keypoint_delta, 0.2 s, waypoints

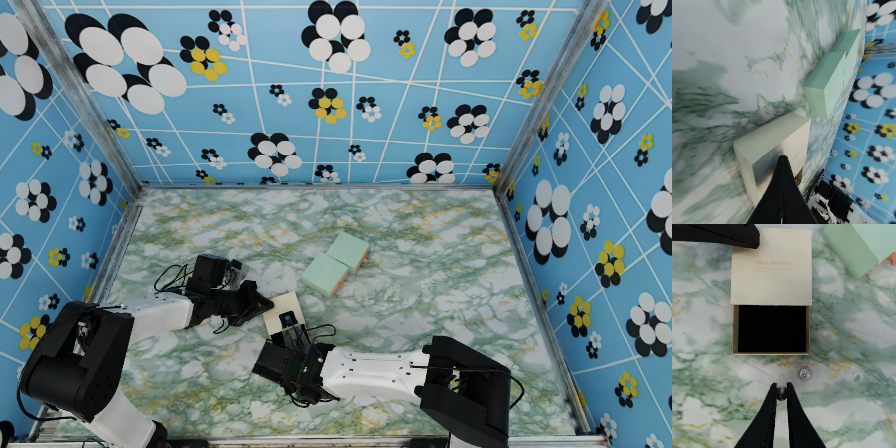R -67 854 266, -14 88 45, 94 -3 35, 11. L -158 858 405, 70 66 28, 63 -75 21, 0. Camera 905, 1 80 61, 100 -1 0

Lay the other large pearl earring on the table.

R499533497502498504494499501 L498505497496506498496505497
